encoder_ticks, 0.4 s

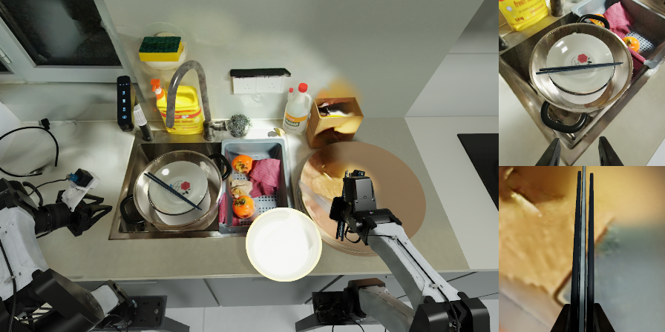R joints 5 61 32 -29 11 18, 265 -320 275, 53 -15 -83, -28 -96 -1, 21. L joints 42 70 59 -73 48 81, 232 350 385, 54 -50 -67, -67 -74 1, 35. Camera -89 -13 1059, 54 -2 -84, -2 -100 1
2102,2744,2416,1714,2176,2253,21,2526,2841,2717,1215,2590,2972,35

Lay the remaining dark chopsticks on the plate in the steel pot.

2104,2738,2429,1685,2193,2259,0,2526,2841,2717,1215,2590,2972,35
